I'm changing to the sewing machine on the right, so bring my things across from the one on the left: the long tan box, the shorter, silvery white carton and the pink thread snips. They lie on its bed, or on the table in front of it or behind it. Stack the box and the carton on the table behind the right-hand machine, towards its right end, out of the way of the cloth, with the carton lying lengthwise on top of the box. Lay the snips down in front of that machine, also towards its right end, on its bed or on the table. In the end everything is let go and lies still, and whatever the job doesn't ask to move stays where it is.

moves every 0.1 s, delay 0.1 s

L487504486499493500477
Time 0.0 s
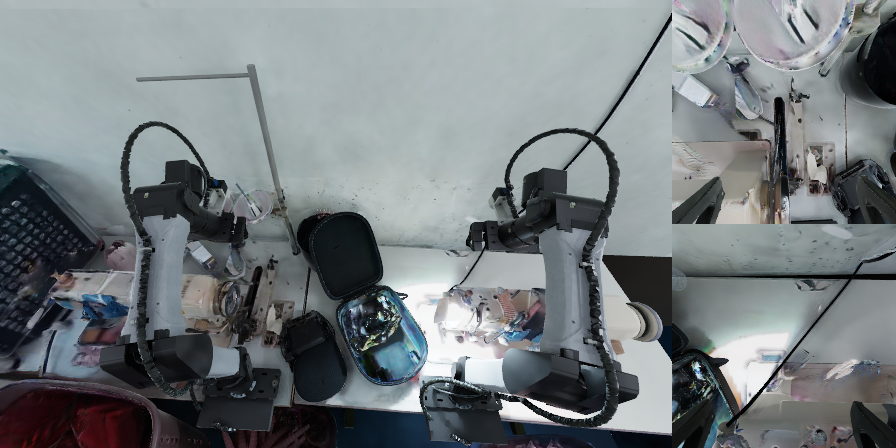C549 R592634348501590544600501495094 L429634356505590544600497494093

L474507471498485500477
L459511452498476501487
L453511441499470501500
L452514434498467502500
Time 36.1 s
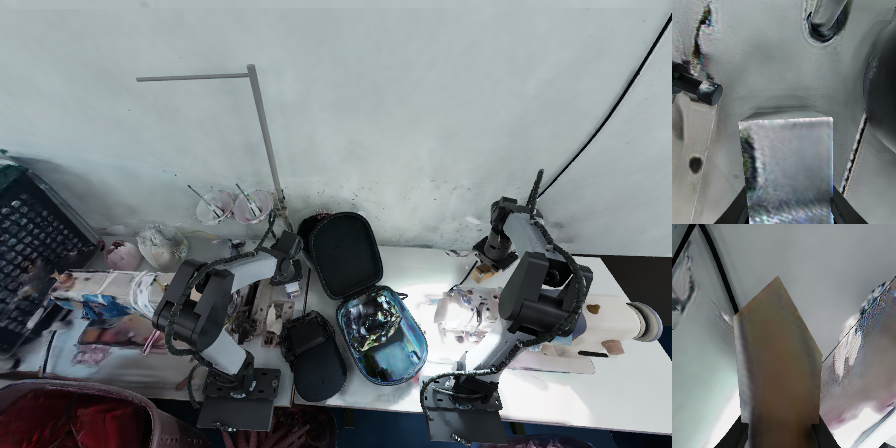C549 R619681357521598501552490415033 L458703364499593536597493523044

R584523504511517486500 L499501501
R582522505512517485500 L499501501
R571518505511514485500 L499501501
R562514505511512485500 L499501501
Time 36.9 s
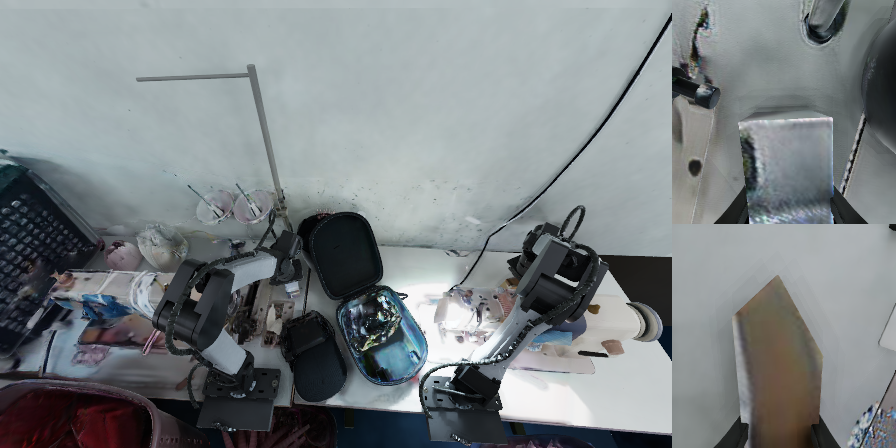C549 R655703358533594506526497403033 L458703364499593536597493522043

R519502500504506492500
R513503498503505493500
R511503497502505494500
R510502496501505495500
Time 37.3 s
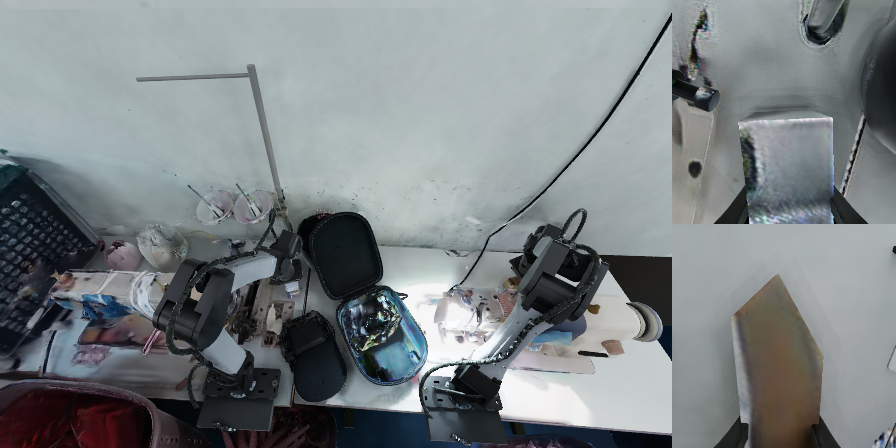C549 R658703360536593509525499403033 L458703364499593536597493521043

R508502495501505495500
R507502494501505496500
R507502494500505496500
R507502494500505496500
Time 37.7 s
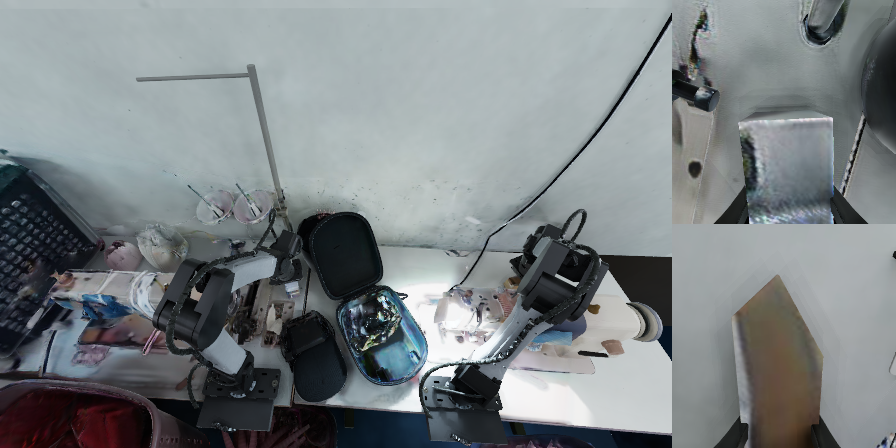C549 R658703360537593509525500403033 L458703364499593536597493521043

R507502494500505496500
R507502494500505496500
R507502494500505496534 L499501500500500500534
R507502494500505496534 L500501500500500500534
R507499494501505496520 L500500500500500500520
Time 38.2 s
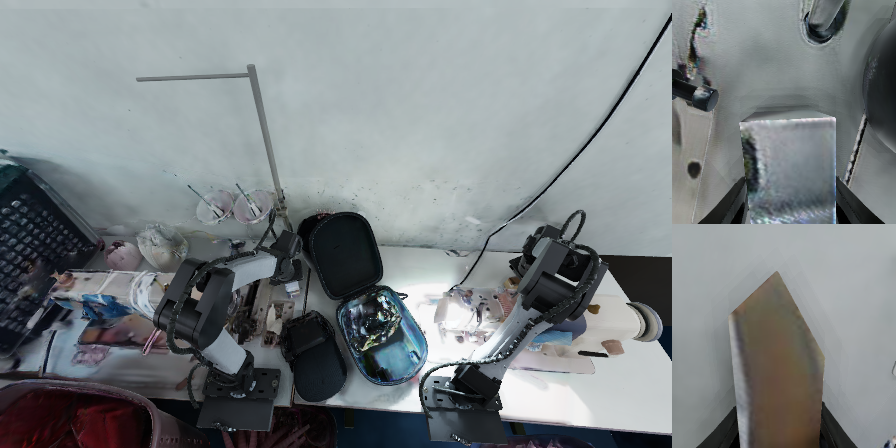C549 R658707359536593507524498403065 L458703364499594535597493521076

R509490498502504495500 L500498501
R508489499502503495500 L500497501
R507489499502502496500 L500497501
R501475499501500496500 L498482489501495498500
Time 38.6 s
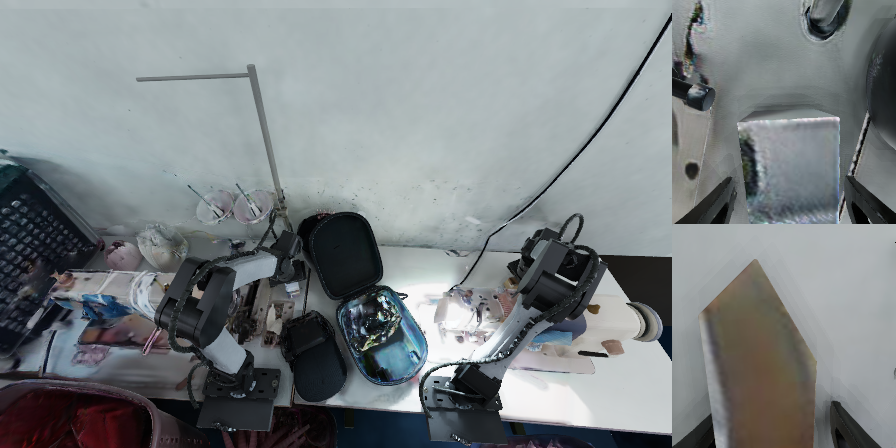C549 R658707359537593507522499402066 L458704364499594534597493521076

R496462499500498496500 L497467477501490496500
R482456500499496497500 L494451465501485495500
R472451502499493496500 L491443457501483494500
R454450507499489496500 L484439452498481495495
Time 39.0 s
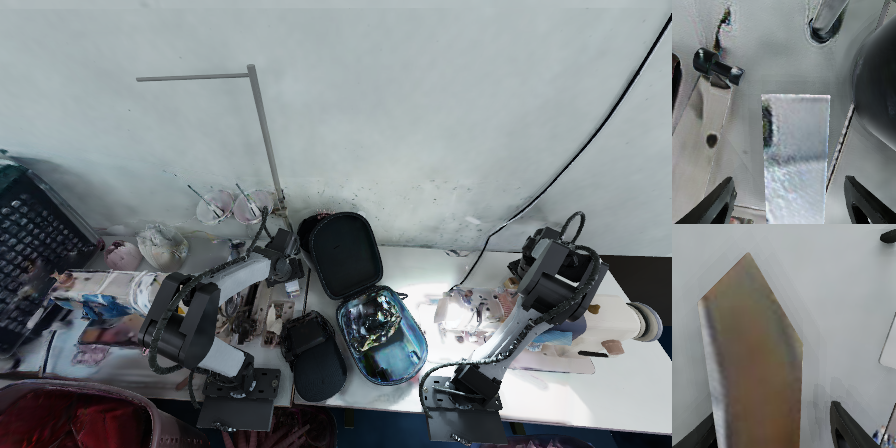C549 R656703358537593506523497403066 L458694360501593537595488528076

R439455506497486498500 L478434451496479496495
R427460504495485499516 L472427453495478496490
R423462502494485499516 L468426452495477496490
R421463500495485499509 L463437450494478497490
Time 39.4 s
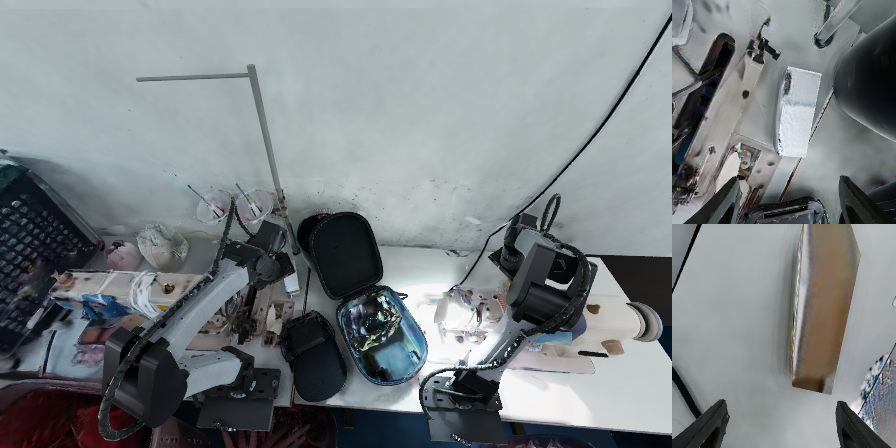C549 R633692362535593510542493409082 L453667348502592540587478545064

R421464498495485499500 L460447450493478497494
R422465495496485499500 L458461452492480498500
R422467494496485498500 L459469455493482499500
R422468493496485498500 L456478456494482500500
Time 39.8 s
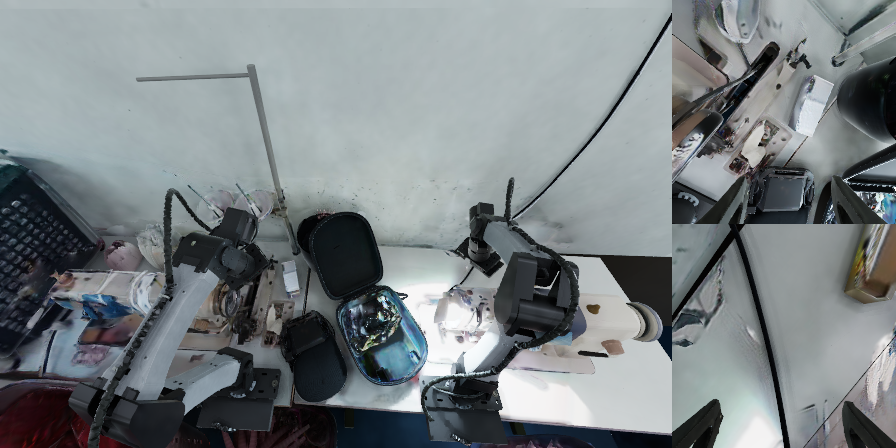C549 R605685364532594512560489421082 L441651338497592538574476563059

R423467494497485498500 L452482456496482500500
R425464494499486498500 L443488453497480502500
R426463494501486498500 L438492451497479503500
R427466489502486498500 L438499448495479503500
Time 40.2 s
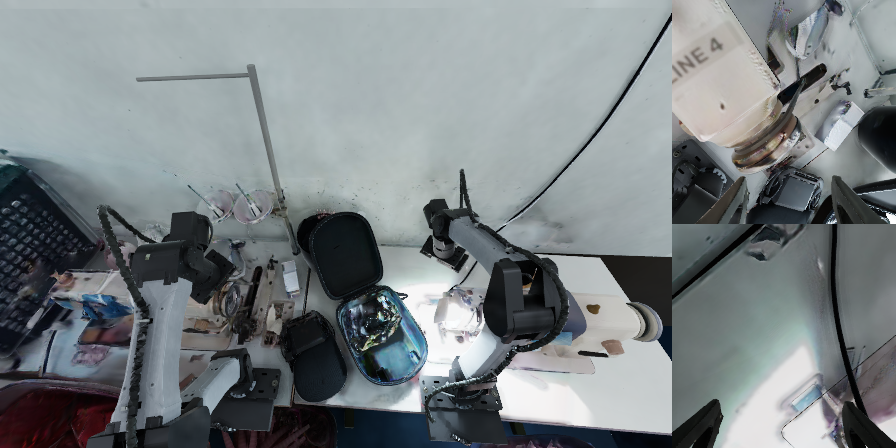C549 R581680364530594514574487435082 L424647327488593534554478581059

R427470485502486498500 L440503449494481502500
R428474481502486498500 L449508454493487499500
R428477479503486498500 L455512459492491496500
R429481477503487499500 L461519467493494493500
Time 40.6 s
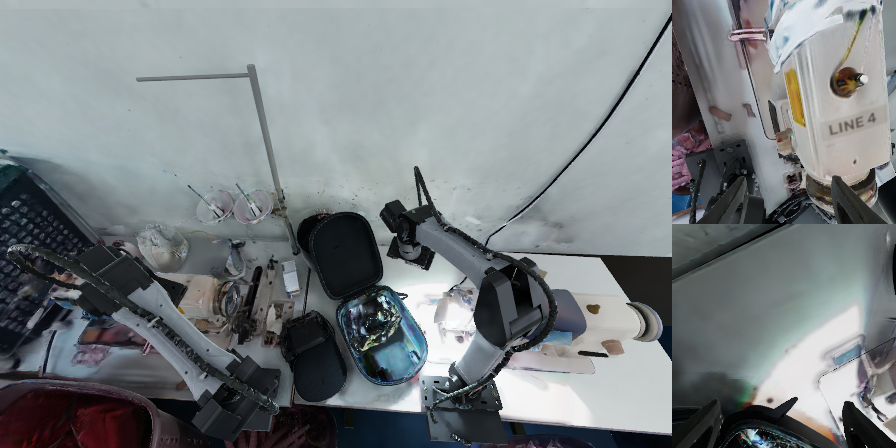C549 R553674360525594522587488452082 L401649309477595521521484596059

R429482477504487499500 L463523473494495492500
R429484478505487499500 L459531479495494491500
R429485480506487499500 L455539483495491490500
R429489481507487499500 L452546489496489490500
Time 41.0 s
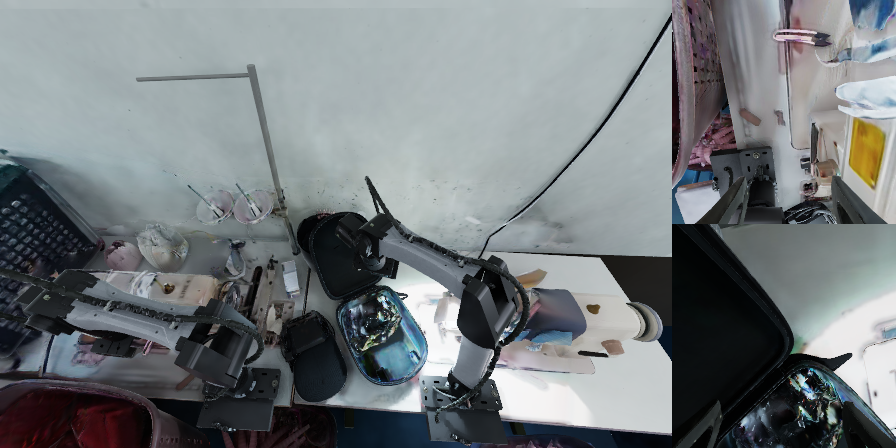C549 R522673351519594529595489472082 L385660298492599511505490599059

R429491483508487499500 L450550493496487490500
R428494486508486500500 L452553500496486491500
R428495488509486500500 L454554505496485492500
R432497492509486500500 L460550511497486494500
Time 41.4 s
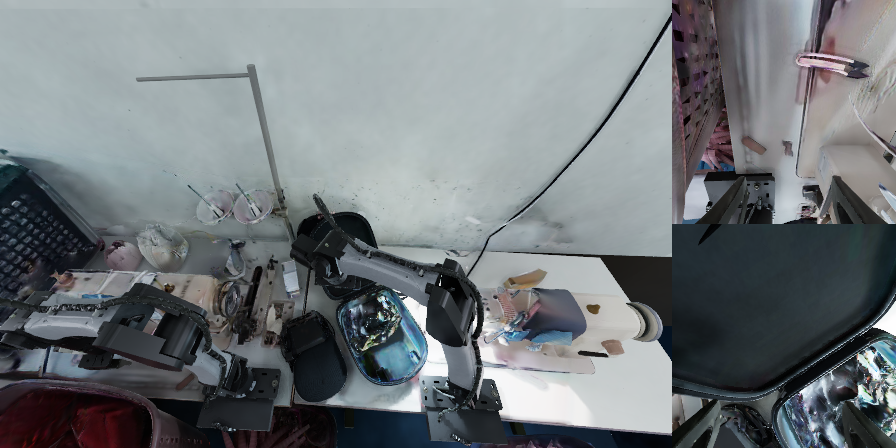C549 R499675345513593535599491487082 L372677297505600508495492600059

R436499495509486500500 L463546515498487495500
R447502501508487500500 L469535516499489498500
R456504506508488500500 L475528517500491499500
R464507513507488499500 L486513512500493500500
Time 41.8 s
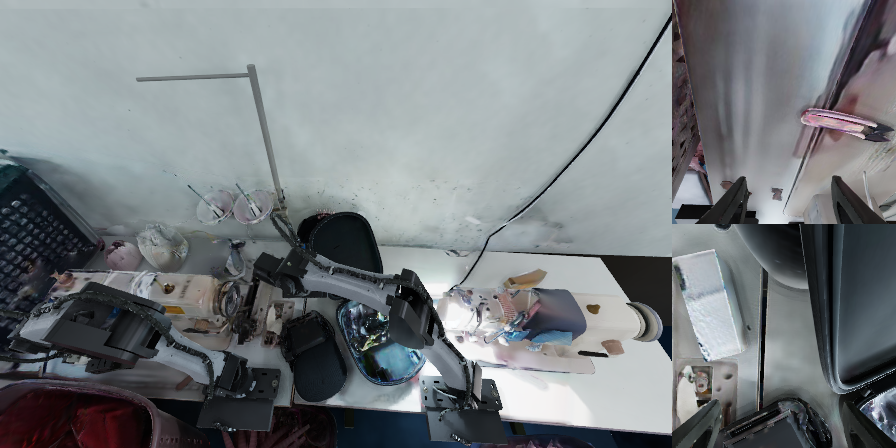C549 R477680342507591542600492501082 L361694300514599507484496599059

R464509518508488500500 L492502509500495501500
R469510522507488501500 L497495506500496501500
R474511525507489501500 L500493505
R483501519506492501500 L502494504
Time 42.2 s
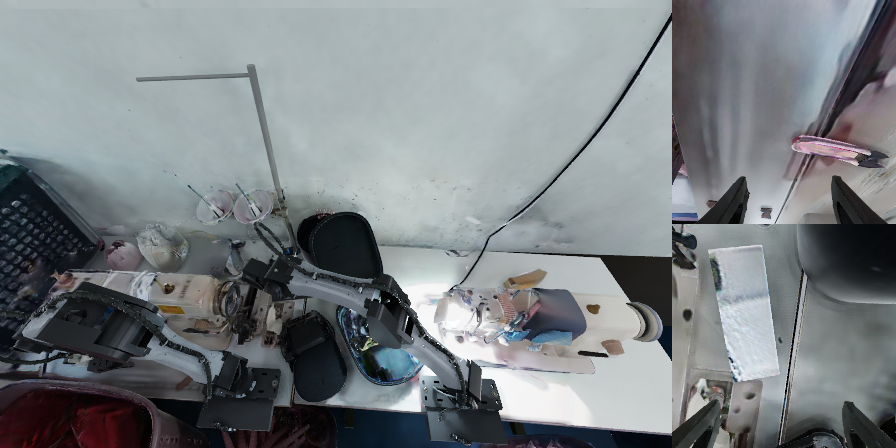C549 R467689346504589545599490511082 L358698301513599508480495598059

R488491514505494502500 L503494504
R494483510505497502500 L503494504
R496480508505498503500 L503494503
R496481507505499502500 L503494503
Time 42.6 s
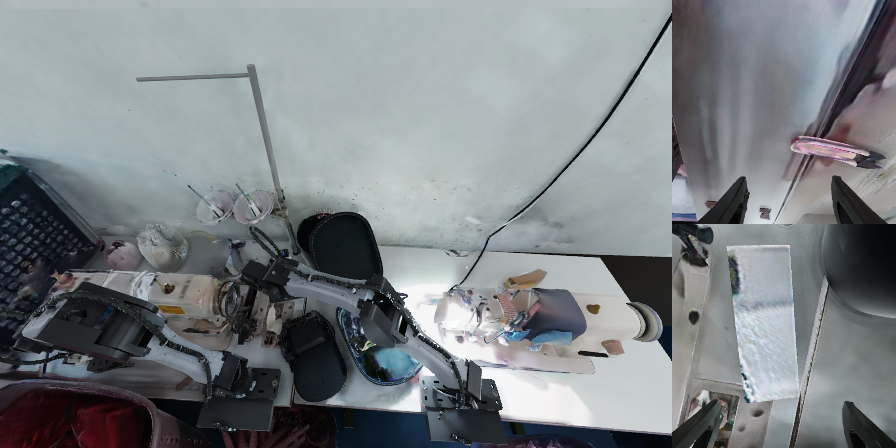C549 R464693348501589546598490516082 L358698302513599508479495598059

R497482506504499502500 L503494503
R498483506504499502500 L503494502
R499484505504499501500 L502495502
R500485505504499501500 L502494502
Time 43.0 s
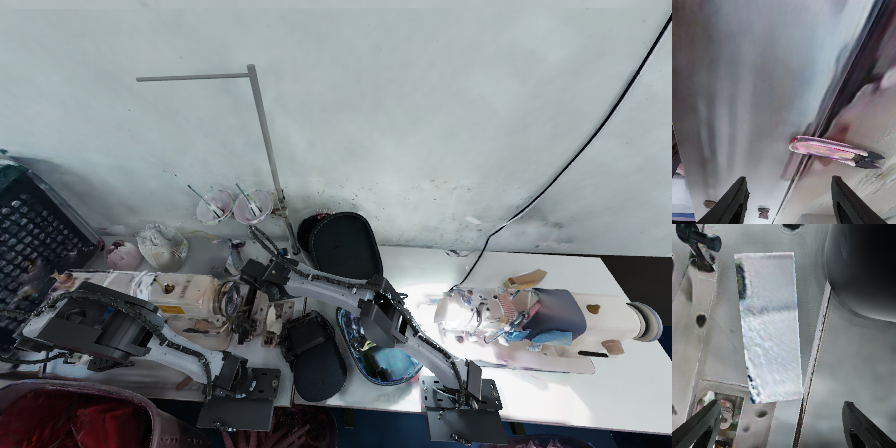C549 R463692349500589546598491516082 L358698302513599508479495598059

R500485505504499501500 L503495502
R500485505504499501500 L503495502
R501485505503499501500 L504495502
R501485505503500500500 L504495502
R501485505503500500500 L504495502
R501485504503500500500 L504495502
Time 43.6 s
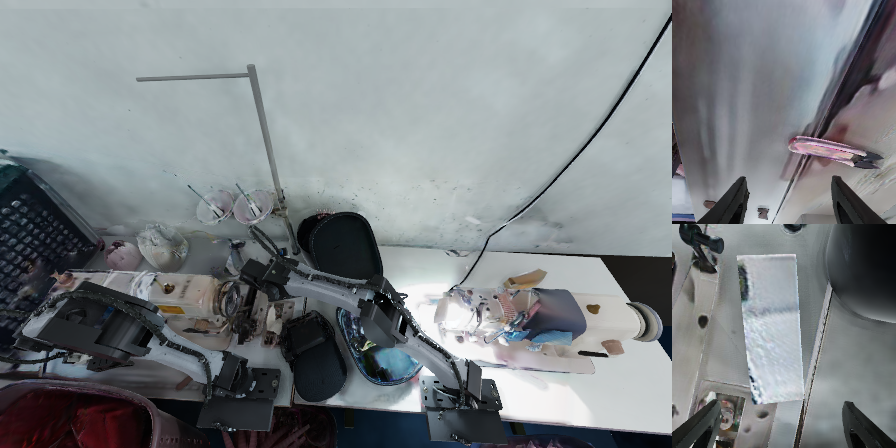C549 R463692349500589546598492517082 L358698302513599508479495598059

R502487504503500500500 L504495501
R502488504503500500500 L503495501
R502488504503500500500 L502495500
R503488504503500500500 L502496500
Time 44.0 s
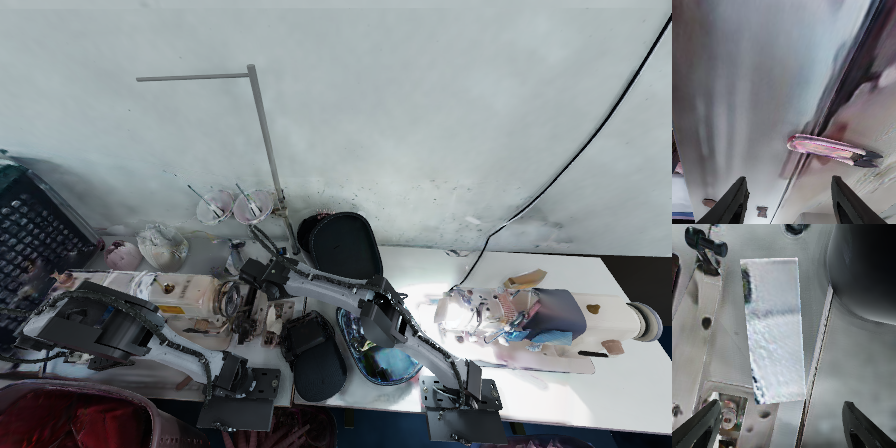C549 R463691349499588547598492517082 L358698302513599508478495598059

R503488504503500500500 L502496500
R503488504 L502496500
R503488504503500500500 L502496500
R503488504 L502496500
R503488504503500500500 L502496500
R503488504503500500500 L502496500
R503488504 L502497500
R502488503 L501497500
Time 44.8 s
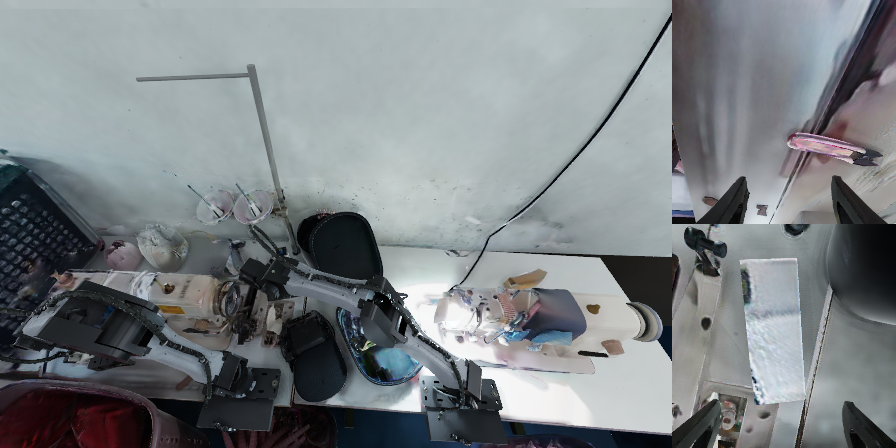C549 R463691349500588547598492516082 L358697302514599508478496597059

R502489503 L500497500
R501489501 L500497500
R501489501 L500497500
R501489501 L500497500
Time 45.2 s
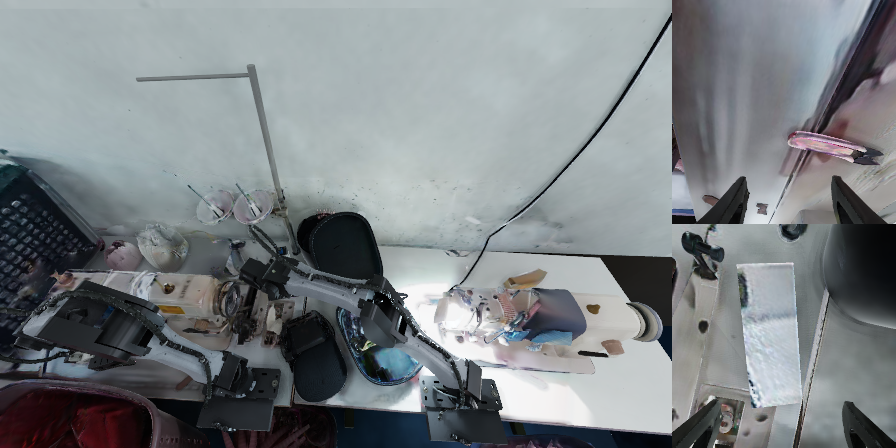C549 R463691350500588548598491516082 L359697302514599507478496597059

R496497514501497503500 L501501503502494497500
R492504527501495505500 L502505506505487492500
R490512534501494507500 L502511510507480489500
R488520532499493507500 L503518512507475487500
R486529520498492505500 L506520511506469487500
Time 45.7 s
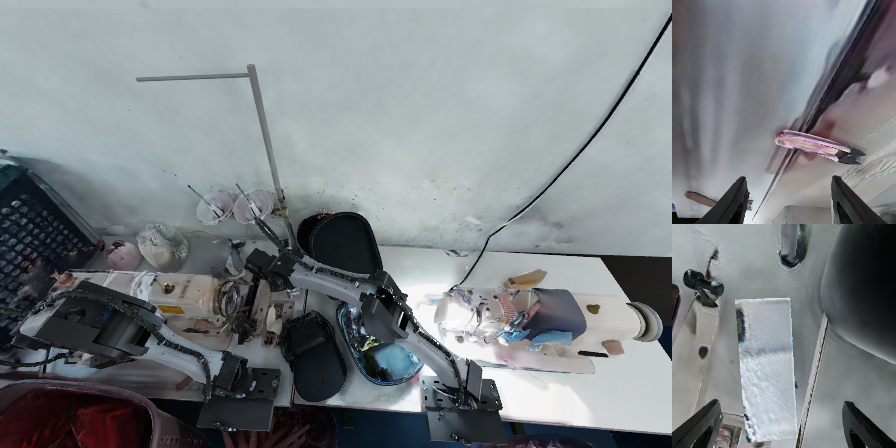C549 R464692360496586550598494518082 L358698306519597515465492593059

R483533510497492505500 L504518511504465488500
R485532503497493504500 L503516511502463491500
R486528500498494504500 L504518510501463491500
R487518499498496504500 L504517508499464492500
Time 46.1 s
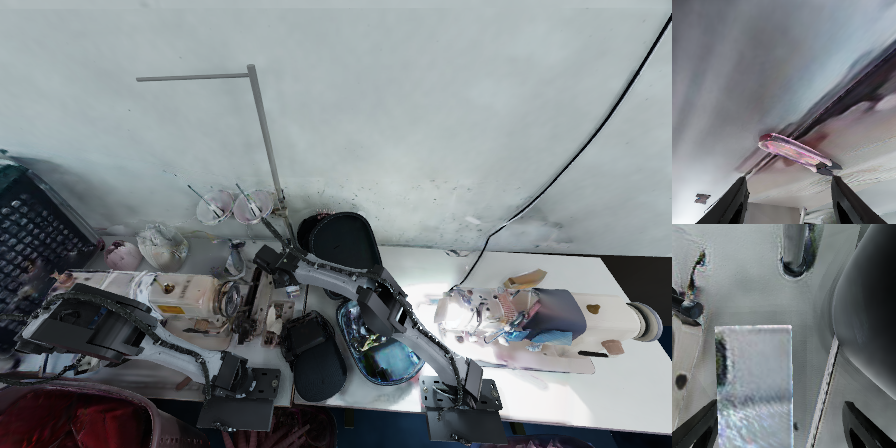C549 R462701363493587549597495522082 L359701309520595525436494576059

R487511498498497504500 L502513508497465493500
R488506497498497504500 L500511507496469495500
R490504497499497503500 L500509506496472497500
R490504497499497503500 L501507505497479499500
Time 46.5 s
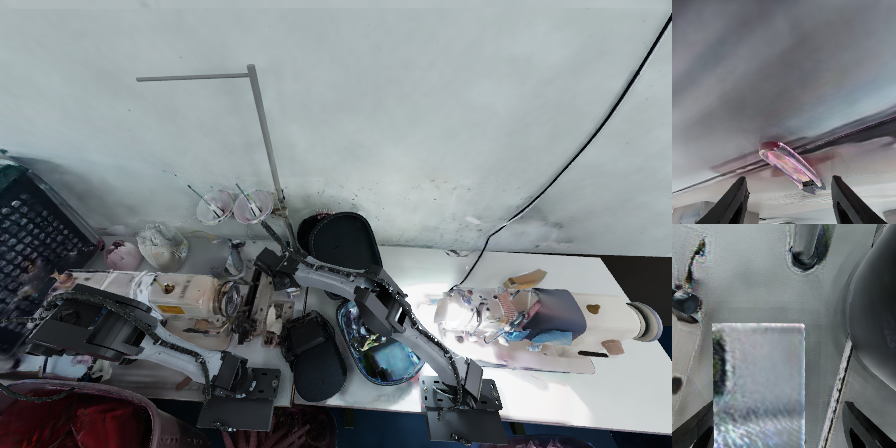C549 R461702363492587549597496523082 L359705311518594527417500556059

R492504497498498502500 L501505504498483501500
R493504496498498502500 L499504502499489502500
R493504496498498502500 L499505500499493501500
R493504496498498502500 L500505499499496501500
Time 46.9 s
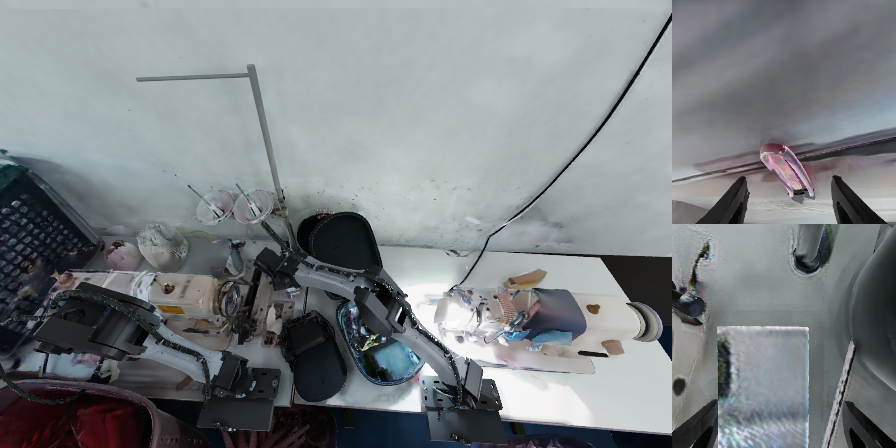C549 R461702364491587549597497523082 L359706312514595528409501542059

R493504496498498502500 L502506499
R493504496498498502500 L503507499
R493504497498498502500 L504508498
R495503498 L504508498
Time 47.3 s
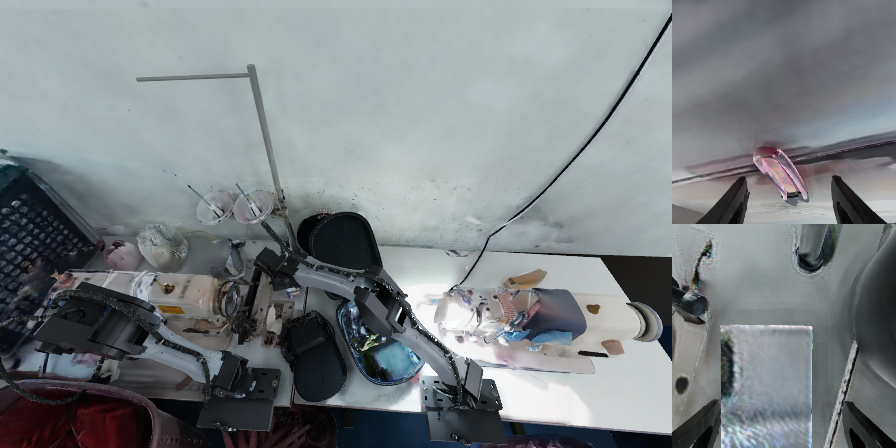C549 R460702363490587548597498524082 L358706313512595528408500540059

R496502499 L505509498
R497500499 L504508498
R497500500 L505507498
R498500500 L505507497
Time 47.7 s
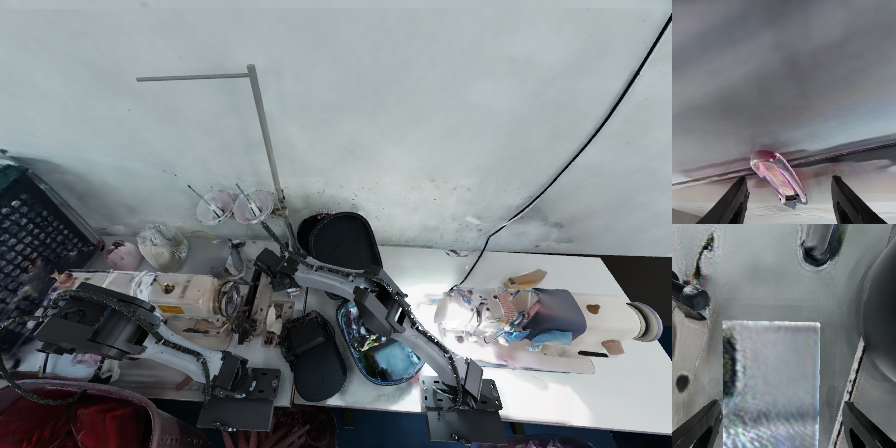C549 R460703363489588547597499525082 L358707313512595528408499540059

R498500500 L505507497
R498500500 L506507497
L506507497
L505507497
L505507497
L505507497
L505507497
L505507497
L505506498
L505506498
R500500500500500500495 L505506498500500498495
R500500500500500500495 L505506498500500498495
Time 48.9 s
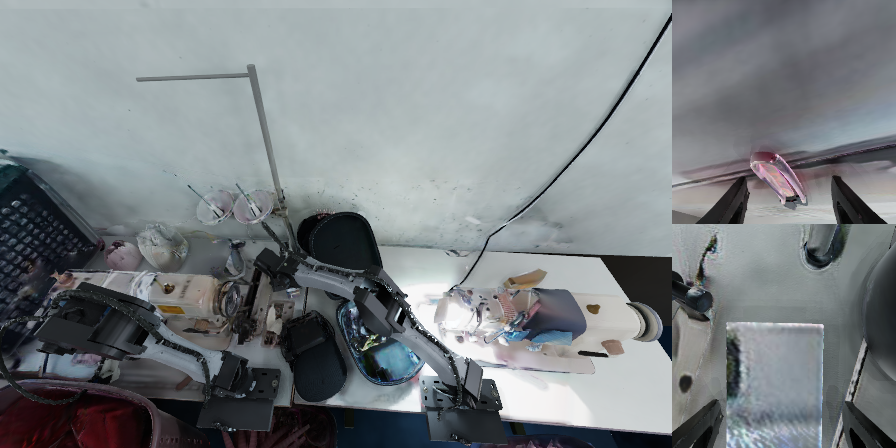C549 R460703363489587547597499525082 L358707313512595528408499540058

R500500500500500500490 L504506499500500499490
R500500500500500500490 L504506499500501499490
R500500500500500500490 L503506499500501499490
R500500500500500500490 L503506499500500499490
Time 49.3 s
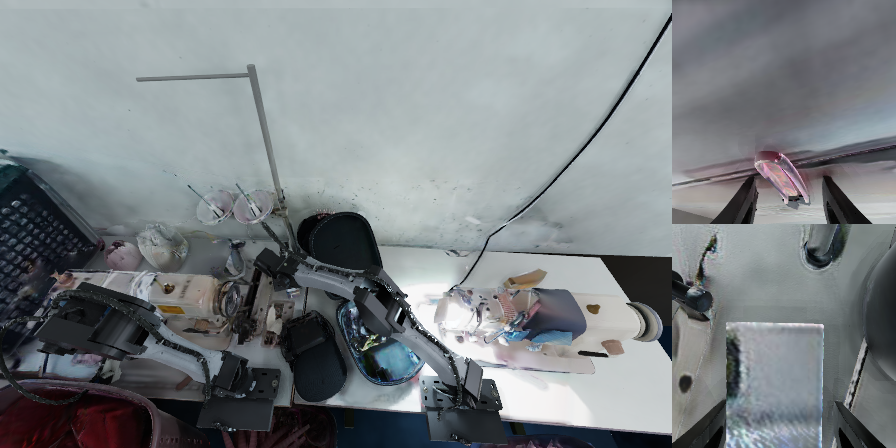C549 R460703363488587547597499525068 L358707313512595529408500540045

R500500500500500500490 L502506499499501499490
R500500500500500500490 L502506499499501499490
R500500500500500500490 L502505498499500499490
R500500500500500500490 L502505498499500499490
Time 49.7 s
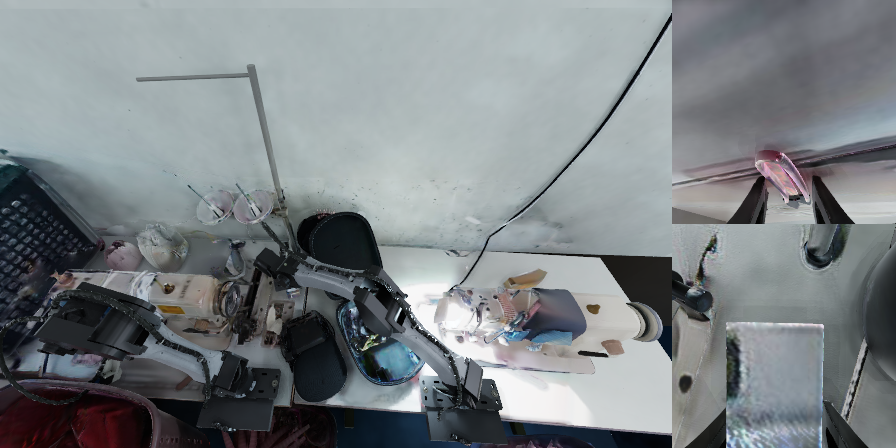C549 R460703363488587547597499525051 L359707313512595529408500540029

R500500500500500500490 L502505498499500499490
R500500500500500500490 L502506498499501499490
R500500500500500499490 L501506498499500499490
R500500500500500499490 L501505498499501499491
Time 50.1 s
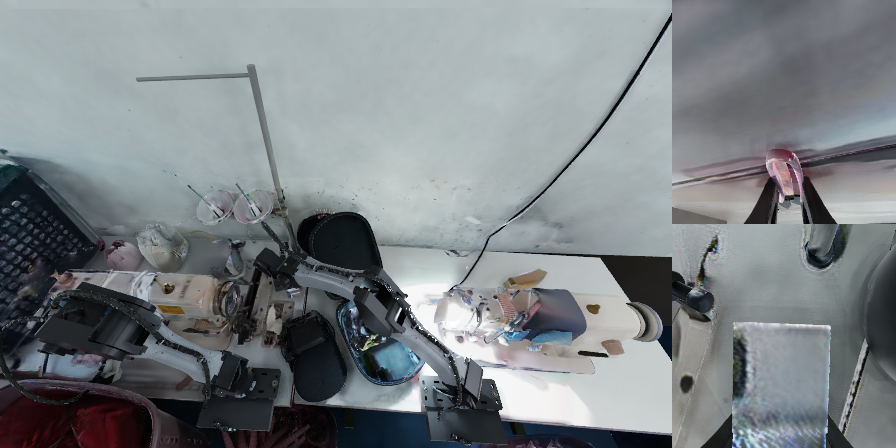C549 R459703363488587547597500525042 L359707313512595530408500540017

R500500500500500499490 L501505497499501499492
R501500500500501500495 L501505498499501499495
R501500500500501500495 L502505498498501499495
R501500500500501499495 L502505498498501499505
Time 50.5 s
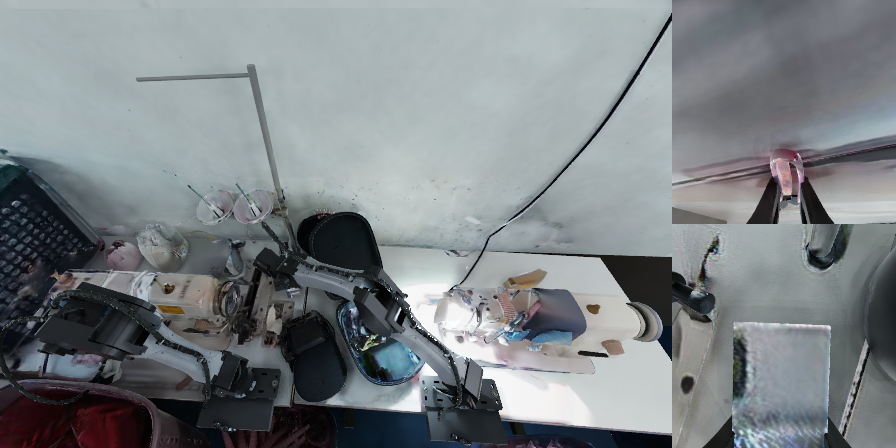C549 R459703363488587547597499525042 L359707313512595530408500540016

R501500500500501499505 L501505498
L501505497
R503500500 L501505497
R503500500 L501505497
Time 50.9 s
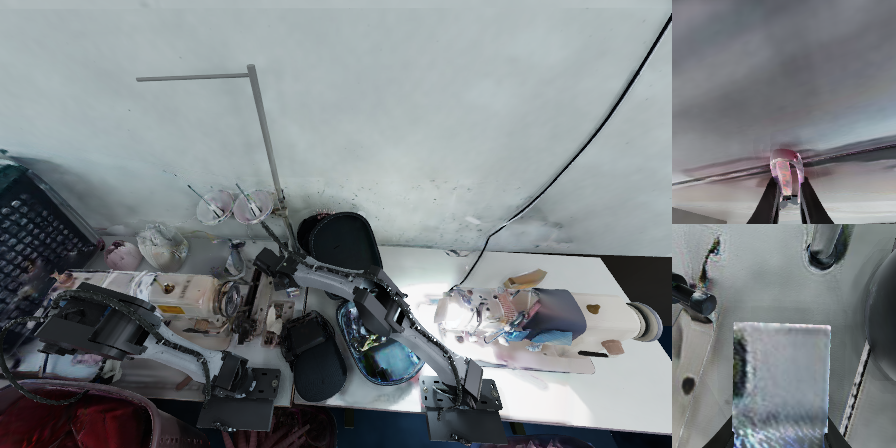C549 R459703363488587547597499525042 L359707313512595530408500540016

R503500500 L501505497
R502500500 L501505497
R502500500 L501505497
R502500500 L501505498
R502500500 L501505497
R503500500 L501505497
R502500500 L501505497
R502500500 L501505497
R502500500 L501505498
R502500500 L501505498
R502500500 L501505497
R502500500 L501505497
R502500500 L501505497
R502500500 L501505498
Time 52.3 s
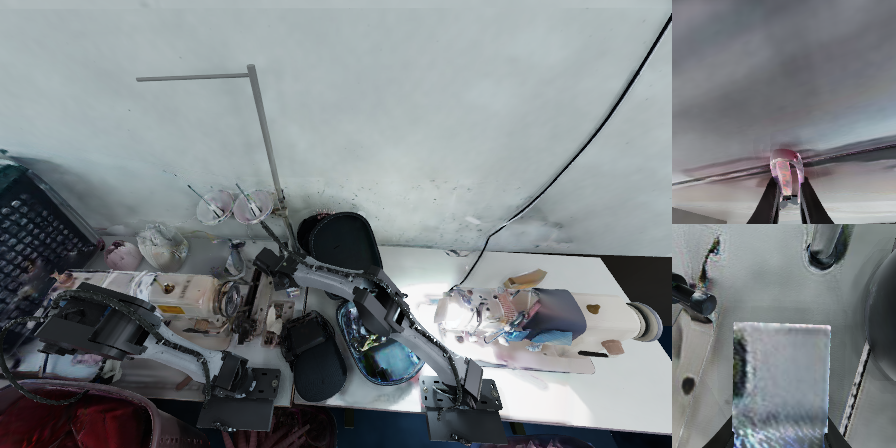C549 R459703363489587547597499525042 L359707313512595530408500540016

L501505497
L501505497
L501505497
L501505497
L501505497
L501505497
R501490494501499498500 L501499497
R499480487502498496500 L501493497
R501466478502499496500 L501492497499503499500
R502453471503500498500 L501490496500506499500
R506446470503502500500 L500490496502511500500
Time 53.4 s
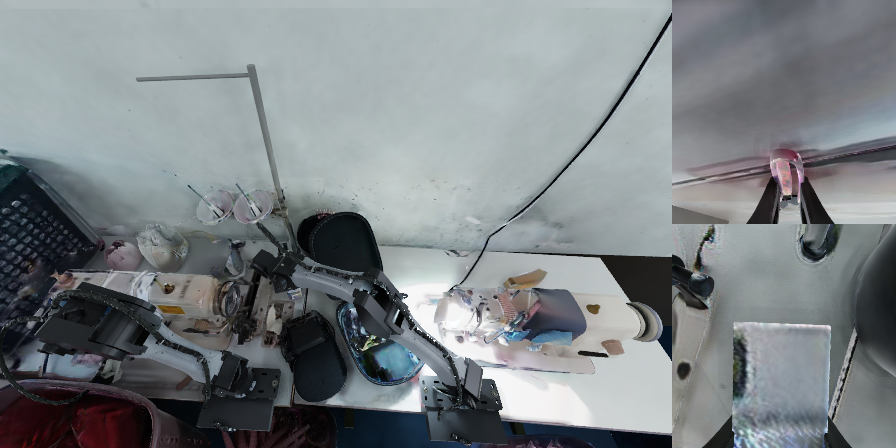C549 R461701358495588547596492526042 L359707312514595528409501541016

R510435472503504503500 L499490497503516500500
R518426474504506506500 L499491494505523501500
R525426473503508506500 L499491492506528502500
R532431471503509505500 L500489490506532504500
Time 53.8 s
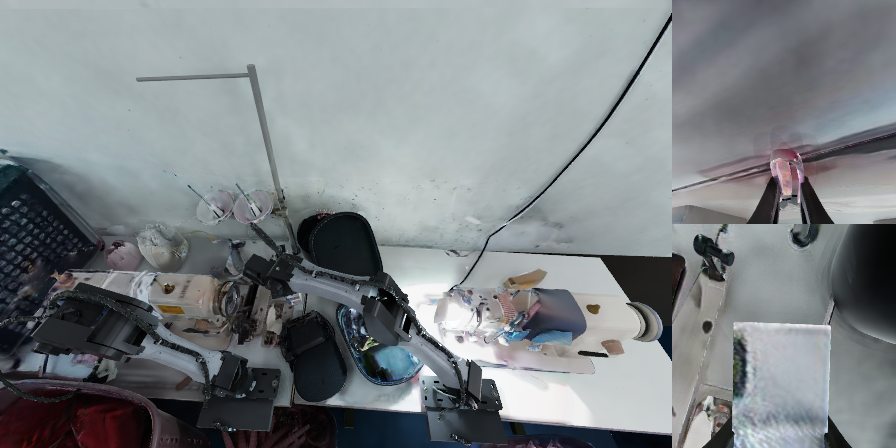C549 R464688350497588548597491523042 L359706312517595528416500554016

R534435469502510505500 L500486490505535505500
R538446473501510504500 L500484489503536505500
R540452478501511504500 L499483488501536506500
R544461487501512504500 L500482487499534507500
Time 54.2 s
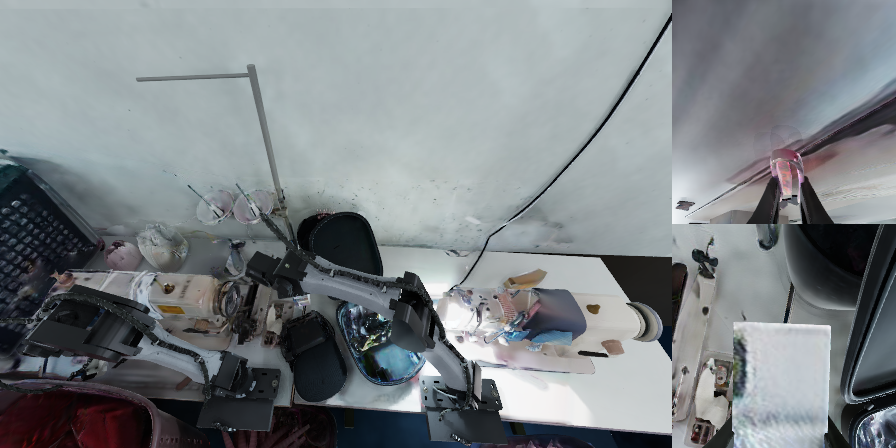C549 R474672342499588548599493514042 L359704309521595524438494578016

R547467492501512503500 L501481486497532508500
R557473500500514503500 L501477487495530511500
R567475507499517503500 L498471488494529515500
R578479515499520503500 L502460490497522515500
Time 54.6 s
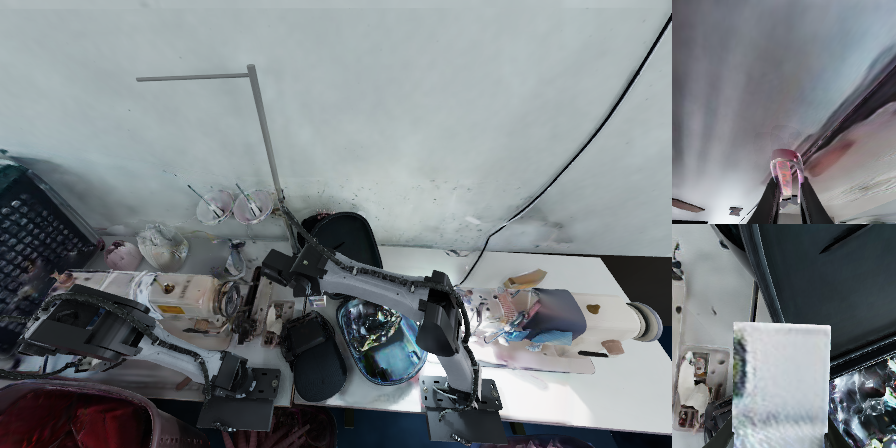C549 R489666340505588547600493502042 L359702304521597514463495593016

R581482517499521504500 L507454492501517513500
R581488515499520504500 L514444492504512512500
R578492514498519504500 L521437493507511512500
R576495514498518504500 L529427496508510513500
